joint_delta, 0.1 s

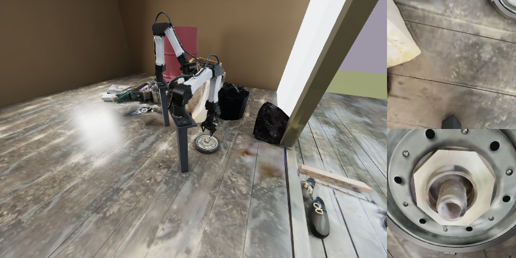R joints 32 165 74 -3 -2 8, 263 -132 140, -8 2 -100, 41 -91 -5, 74. L joints -34 96 35 -17 1 1, 221 159 399, 17 -12 -98, -58 -81 0, 40. Camera -146 -899 789, 29 76 -58, 94 -35 0

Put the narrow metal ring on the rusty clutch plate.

R513450467509531518501 L500500500500500500501
